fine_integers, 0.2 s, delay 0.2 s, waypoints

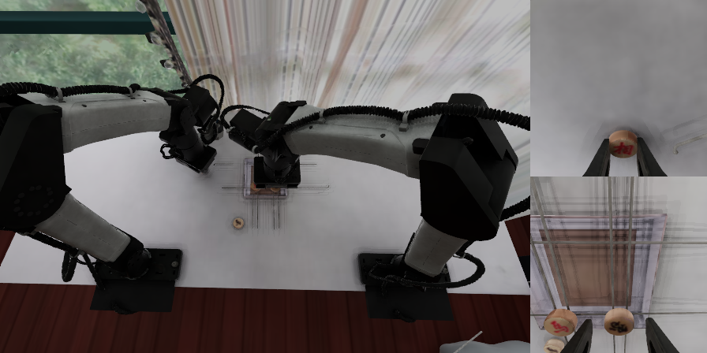R 195 -12 45, 0 1 -100, 2 -100 -1, 48. L 253 193 16, -1 0 -100, -47 -88 0, 24. Camera -38 2 614, 41 2 -91, 2 -100 -1
19456,-1239,4496,-31362,-377,-69,4768,25341,19301,1566,-30447,7670,121,2376

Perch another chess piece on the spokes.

19415,-1306,4690,-31373,-469,86,4790,25354,19229,1850,-30406,7676,34,1680
